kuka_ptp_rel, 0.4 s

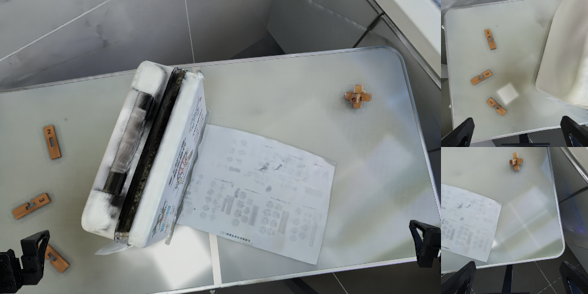R joints -13 77 98 -83 -5 -10, 280 -359 313, 48 -2 -87, -3 -100 0, 95. L joints 12 76 99 -84 6 10, 274 349 316, 48 0 -88, 0 -100 0, 95. Camera 312 14 863, 19 -1 -98, -1 -100 0

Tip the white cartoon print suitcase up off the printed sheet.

R: PTP_REL {A1 6.15, A2 3.58, A3 -4.55, A4 3.67, A5 3.61, A6 7.42}
R: GRIP(87.0)
L: PTP_REL {A1 -6.05, A2 5.62, A3 9.83, A4 -2.75, A5 -1.10, A6 -3.07}
